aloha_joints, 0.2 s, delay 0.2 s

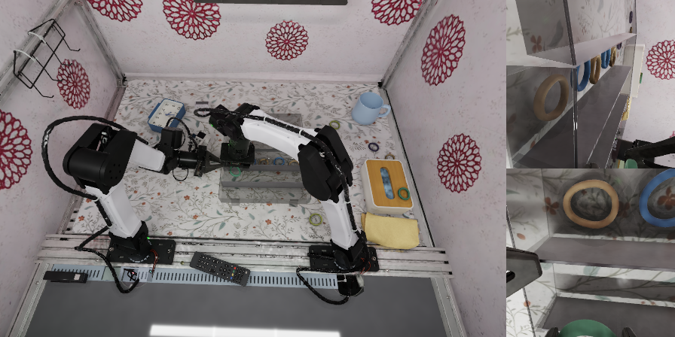R joints 49 120 101 -66 -7 50, 259 32 81, -2 14 -99, 1 -99 -14, 36. L joints -13 106 35 25 63 -47, 290 81 54, 11 -94 -32, 3 -32 95, 0. Camera -178 -43 831, 50 2 -86, 3 -100 0
[-0.231, 1.848, 0.616, 0.429, 1.091, -0.821, 0.00, 0.860, 2.094, 1.762, -1.160, -0.118, 0.865, 0.38]

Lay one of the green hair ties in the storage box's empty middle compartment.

[-0.229, 1.854, 0.614, 0.401, 1.063, -0.811, 0.00, 0.868, 2.143, 1.712, -1.061, -0.111, 0.865, 0.26]
